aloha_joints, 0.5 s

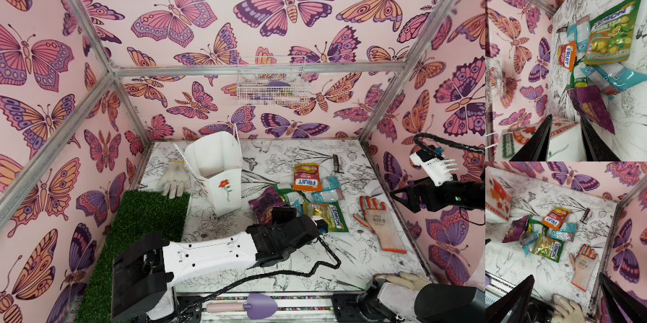R joints -39 73 88 -83 -34 -54, 246 -386 303, 59 25 -77, 37 -93 -2, 94. L joints -72 95 66 -14 -40 40, 241 -71 183, 78 -32 -54, -59 -10 -80, 40. Camera -52 69 798, 64 0 -77, -1 -100 -1
[-1.254, 1.663, 1.155, -0.247, -0.696, 0.707, 0.43, -0.677, 1.279, 1.531, -1.455, -0.589, -0.941, 1.00]

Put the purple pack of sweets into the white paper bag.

[-1.272, 1.620, 0.927, -0.015, -0.770, 0.718, 0.70, -0.677, 1.279, 1.531, -1.455, -0.589, -0.941, 1.00]
